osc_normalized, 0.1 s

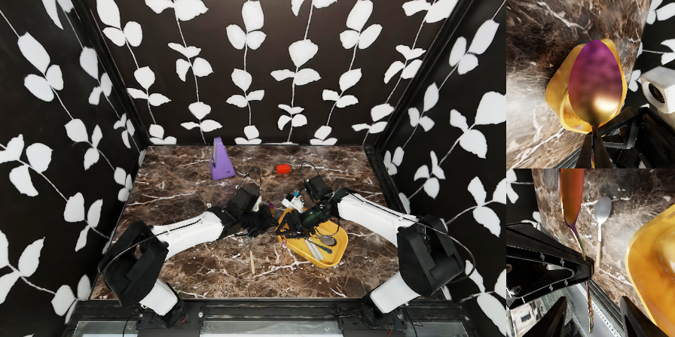R 219 -45 126, -20 74 -64, 13 -63 -77, 54. L 254 -19 128, 19 -75 -64, 19 -61 77, 3. Camera -117 60 877, 63 0 -77, 0 -100 1

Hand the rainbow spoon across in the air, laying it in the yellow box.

[0.003, -0.003, 0.001, 0.000, 0.000, 0.000, -0.15, 0.000, 0.000, 0.000, 0.000, 0.000, 0.000, 1.00]
